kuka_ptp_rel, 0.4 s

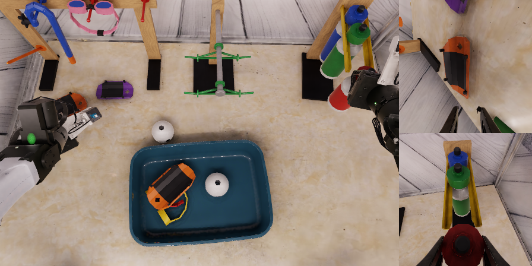R joints -5 90 76 -20 3 4, 470 -360 250, 82 -13 -56, -18 -98 -4, 46. L joints 4 97 54 -8 -17 69, 414 381 74, 58 32 -75, -64 -39 -66, 29. Camera 154 -4 754, 34 1 -94, 2 -100 0

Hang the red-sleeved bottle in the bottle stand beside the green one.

R: PTP_REL {A1 -0.11, A2 0.87, A3 0.80, A4 0.10, A5 -0.10, A6 -0.07}
R: GRIP(31.1)
